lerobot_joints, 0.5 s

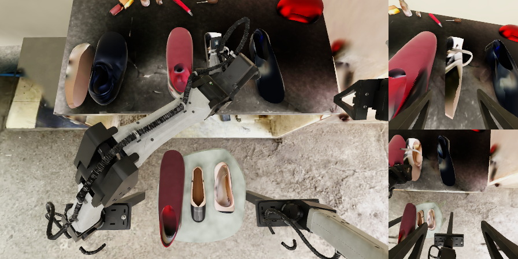R joints -11 78 98 -85 -7 -12, 275 -346 305, 42 4 -91, 4 -100 -2, 93. L joints -50 135 113 -29 -34 -43, 456 -80 115, 77 -4 -64, 5 -99 12, 78. Camera 135 2 638, 23 -1 -97, -2 -100 1
{"right_j1.pos": -11.5, "right_j2.pos": 78.5, "right_j3.pos": 97.8, "right_j4.pos": -85.2, "right_j5.pos": -6.7, "right_j6.pos": -12.1, "right_grip.pos": 99, "left_j1.pos": -49.5, "left_j2.pos": 135.1, "left_j3.pos": 113.3, "left_j4.pos": -28.7, "left_j5.pos": -33.8, "left_j6.pos": -43.4, "left_grip.pos": 83}

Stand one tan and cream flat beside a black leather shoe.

{"right_j1.pos": -11.5, "right_j2.pos": 78.5, "right_j3.pos": 97.8, "right_j4.pos": -85.2, "right_j5.pos": -6.7, "right_j6.pos": -12.1, "right_grip.pos": 99, "left_j1.pos": -47.1, "left_j2.pos": 144.8, "left_j3.pos": 118.7, "left_j4.pos": -24.3, "left_j5.pos": -32.2, "left_j6.pos": -41.5, "left_grip.pos": 82}
